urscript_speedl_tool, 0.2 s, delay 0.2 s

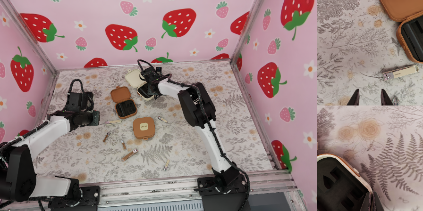R -19 822 662, 3 81 59, 100 2 -8, 5. L -323 759 444, 2 85 52, 100 0 -4, 29. Camera 849, -2 83 56, 100 2 0

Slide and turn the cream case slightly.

speedl(in_tool([0.000, 0.000, 0.000, 0.00, 0.00, 0.00]), a=5) # right
rq_move(255) # right
speedl(in_tool([0.000, 0.000, 0.000, 0.00, 0.00, 0.00]), a=5) # left
rq_move(172) # left
